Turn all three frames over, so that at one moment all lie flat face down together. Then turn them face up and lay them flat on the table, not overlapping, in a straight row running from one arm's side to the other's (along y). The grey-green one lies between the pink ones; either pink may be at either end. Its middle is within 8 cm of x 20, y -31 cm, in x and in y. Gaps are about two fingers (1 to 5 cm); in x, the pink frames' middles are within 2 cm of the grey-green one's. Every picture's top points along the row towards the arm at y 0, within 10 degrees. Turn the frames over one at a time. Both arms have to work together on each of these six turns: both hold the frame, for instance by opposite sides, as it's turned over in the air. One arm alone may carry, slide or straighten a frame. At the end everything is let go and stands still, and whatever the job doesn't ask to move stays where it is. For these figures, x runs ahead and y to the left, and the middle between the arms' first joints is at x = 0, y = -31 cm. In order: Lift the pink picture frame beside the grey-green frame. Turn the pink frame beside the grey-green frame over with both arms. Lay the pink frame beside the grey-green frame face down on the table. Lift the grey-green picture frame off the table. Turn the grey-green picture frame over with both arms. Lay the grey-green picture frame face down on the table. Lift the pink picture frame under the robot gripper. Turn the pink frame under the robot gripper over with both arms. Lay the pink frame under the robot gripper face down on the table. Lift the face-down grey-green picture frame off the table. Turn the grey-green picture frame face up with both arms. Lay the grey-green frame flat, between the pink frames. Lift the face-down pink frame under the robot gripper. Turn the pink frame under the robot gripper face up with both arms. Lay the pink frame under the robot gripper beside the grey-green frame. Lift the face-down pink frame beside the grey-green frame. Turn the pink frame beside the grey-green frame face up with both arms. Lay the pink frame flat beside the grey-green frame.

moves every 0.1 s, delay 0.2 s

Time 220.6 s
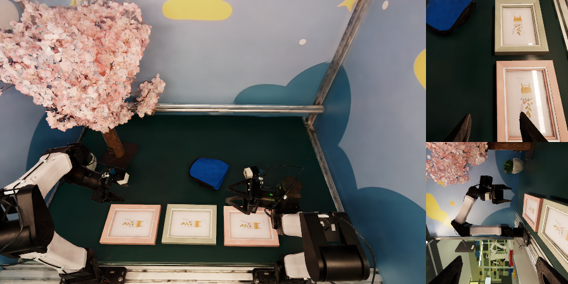C550 R512671338401499513499600498084 L422686346566575501498503400056

L500502497
L500502497
L500502498
L500502498
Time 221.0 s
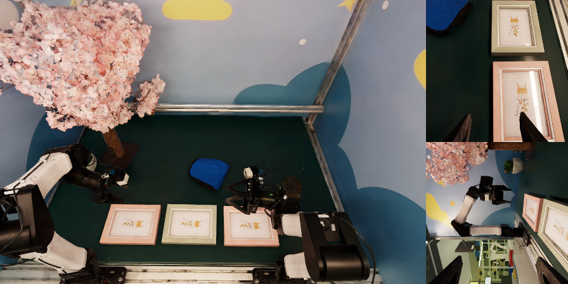C550 R512671338401499513499600498084 L422686345566575499498501400056

L500502499
hold
hold
hold
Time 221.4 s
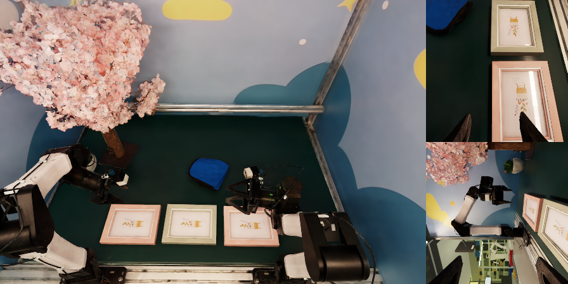C550 R512671338401499513499600498084 L422686345566575499498500400056

hold
hold
hold
hold
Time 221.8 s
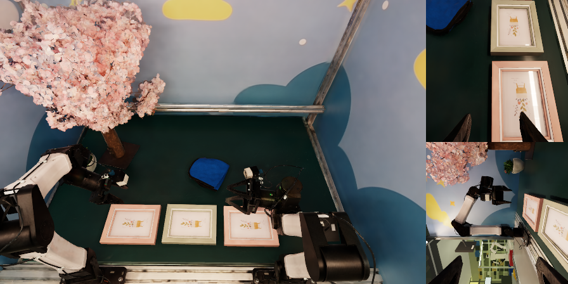C550 R512671338401499513499600498084 L422686345566575499498500400056

hold
hold
hold
hold
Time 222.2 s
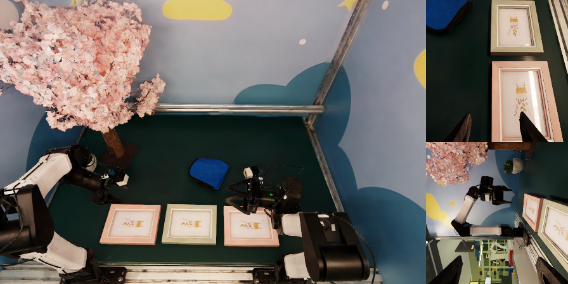C550 R512671338401499513499600498084 L422686345566575499498500400056

hold
hold
hold
hold
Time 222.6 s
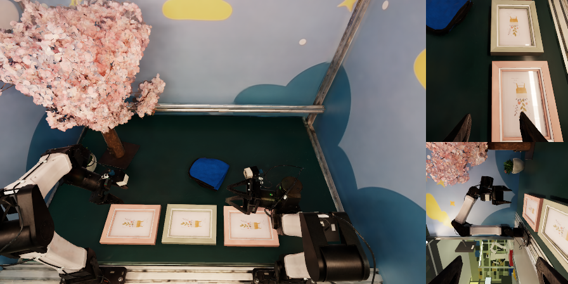C550 R512671338401499513499600498084 L422686345566575499498500400056

done
